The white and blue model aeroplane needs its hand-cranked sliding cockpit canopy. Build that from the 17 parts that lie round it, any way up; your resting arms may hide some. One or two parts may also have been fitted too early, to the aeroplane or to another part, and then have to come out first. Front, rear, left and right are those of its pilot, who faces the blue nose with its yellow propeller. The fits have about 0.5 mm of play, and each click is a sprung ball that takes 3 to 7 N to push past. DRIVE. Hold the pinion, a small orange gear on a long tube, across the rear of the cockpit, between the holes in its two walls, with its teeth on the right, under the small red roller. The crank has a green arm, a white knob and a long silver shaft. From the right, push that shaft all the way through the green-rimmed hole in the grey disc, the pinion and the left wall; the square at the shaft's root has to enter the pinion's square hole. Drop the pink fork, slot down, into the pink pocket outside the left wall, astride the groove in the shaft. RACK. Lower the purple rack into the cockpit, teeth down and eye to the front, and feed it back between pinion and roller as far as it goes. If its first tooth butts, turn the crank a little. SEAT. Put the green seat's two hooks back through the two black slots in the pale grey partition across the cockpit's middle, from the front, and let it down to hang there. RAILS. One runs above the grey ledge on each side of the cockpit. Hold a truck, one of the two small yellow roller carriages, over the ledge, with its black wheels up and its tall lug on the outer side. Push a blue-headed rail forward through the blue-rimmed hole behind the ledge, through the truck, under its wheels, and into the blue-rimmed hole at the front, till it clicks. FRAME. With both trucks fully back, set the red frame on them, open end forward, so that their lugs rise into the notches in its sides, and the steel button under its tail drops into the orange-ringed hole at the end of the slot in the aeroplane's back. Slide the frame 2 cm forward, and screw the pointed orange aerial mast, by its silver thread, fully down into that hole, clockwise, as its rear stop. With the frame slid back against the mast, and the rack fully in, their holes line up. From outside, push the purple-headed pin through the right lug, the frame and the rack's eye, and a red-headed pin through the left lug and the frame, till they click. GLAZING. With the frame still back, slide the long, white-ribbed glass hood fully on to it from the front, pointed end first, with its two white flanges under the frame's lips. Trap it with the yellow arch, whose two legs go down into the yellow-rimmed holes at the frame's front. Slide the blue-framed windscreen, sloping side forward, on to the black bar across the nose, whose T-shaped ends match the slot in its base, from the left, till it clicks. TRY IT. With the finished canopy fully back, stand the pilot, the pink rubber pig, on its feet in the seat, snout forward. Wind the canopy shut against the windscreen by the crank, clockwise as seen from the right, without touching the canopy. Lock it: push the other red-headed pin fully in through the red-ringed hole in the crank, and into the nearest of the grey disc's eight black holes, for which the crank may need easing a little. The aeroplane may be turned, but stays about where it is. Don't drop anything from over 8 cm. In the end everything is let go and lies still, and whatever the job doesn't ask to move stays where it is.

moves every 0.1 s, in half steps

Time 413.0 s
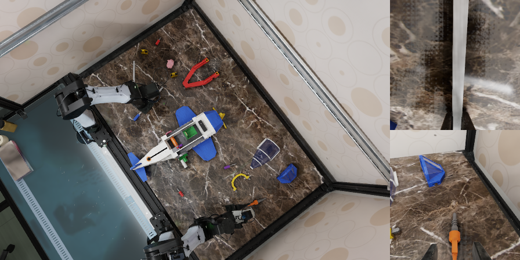C581 R567811212586540531534500406033 L445834330501600498577498436008

hold
hold
R487492511500496503500 L498490499
R474486519499492504500 L498480499
R447472536500484510500 L498456499
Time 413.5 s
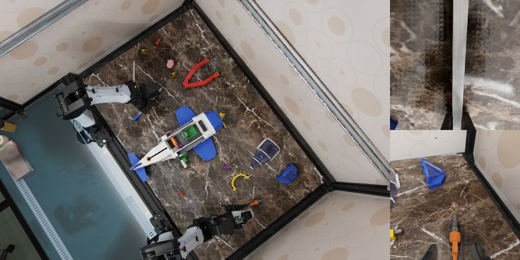C581 R566807213586539532535500406033 L445833330500600497577498436008

R423468553500476517500 L498434499
R398470570501468526500 L497394498
R385476575498464533500 L491366496
R380480579498464538500 L507356487499502492500
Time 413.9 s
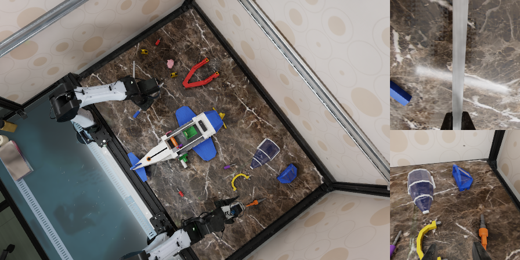C581 R552797223579540547549504413033 L448817331505600499577496436008

R380474579496464539500 L518360478499506484500
R378472575495464538500 L554396462498512469500
R378472567495466538500 L588426452498518452500
R379468566493468537500 L614440441495522438500
